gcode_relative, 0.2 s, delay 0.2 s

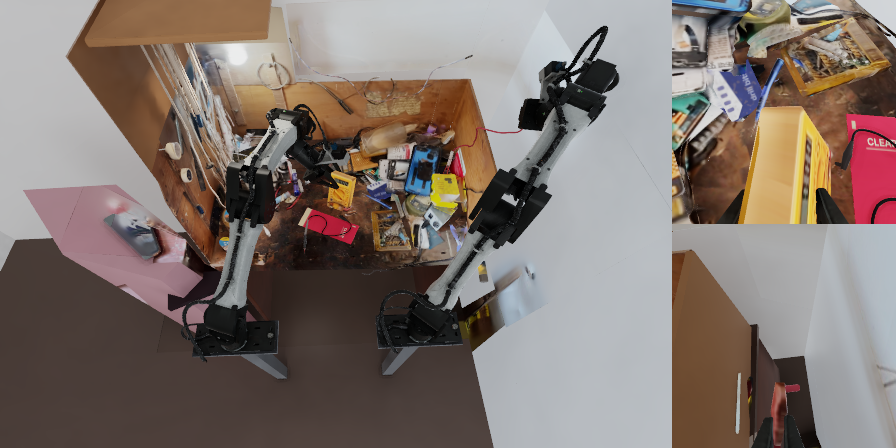R 453 -525 272, 73 -1 -68, -10 -99 -9, 7. L 418 -46 88, -29 -71 -65, -93 36 2, 39. Camera -193 -33 889, 50 0 -87, -4 -100 -2

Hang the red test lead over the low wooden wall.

T1 G91 G1 X-0.5 Y4.4 Z-17.1 A1.3 B2.8 C0.3 S0.0
T2 G91 G1 X0.0 Y0.0 Z0.0 A0.0 B0.0 C0.0 S32.3
